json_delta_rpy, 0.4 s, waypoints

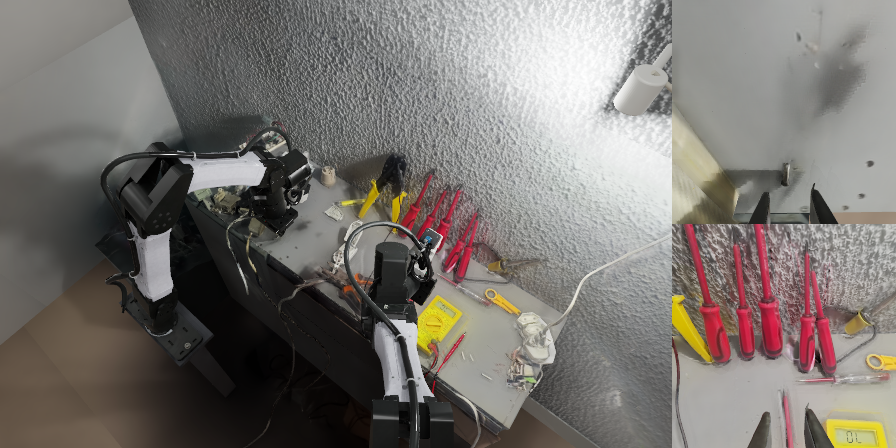R 430 -72 153, 86 5 -51, 5 -100 0, 18. L 333 277 34, 0 -1 -100, 3 -100 1, 21. Camera -19 -222 986, 41 35 -84, 66 -76 0

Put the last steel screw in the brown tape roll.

{"right": {"position": {"x": 105.6, "y": -51.8, "z": -29.6}, "rotation": {"roll": -3.6, "pitch": 2.8, "yaw": 16.6}, "grip": 0.19}, "left": {"position": {"x": -4.3, "y": 3.0, "z": -26.5}, "rotation": {"roll": 0.3, "pitch": 1.0, "yaw": -2.1}, "grip": 0.24}}
